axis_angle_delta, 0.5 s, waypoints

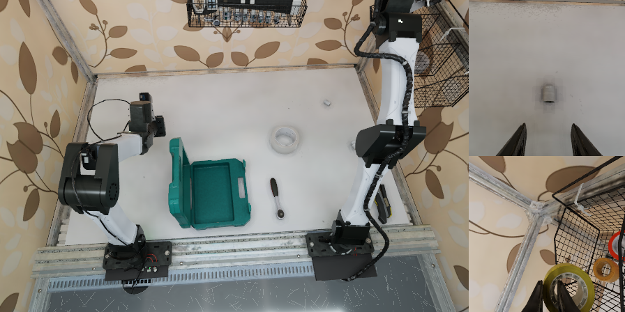R 541 -454 455, 78 -57 -25, -50 -35 -79, 14. L 443 279 80, 75 3 -66, 4 -100 0, 44. Camera -175 31 917, 49 -3 -87, -6 -100 0

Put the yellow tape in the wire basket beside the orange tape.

right position: 1.2 -0.8 -4.3; rotation: 0.60 0.79 0.12 7.6; gripper: 0.9
left position: 0.0 0.1 0.0; rotation: 0.54 0.15 0.83 0.2; gripper: 4.5
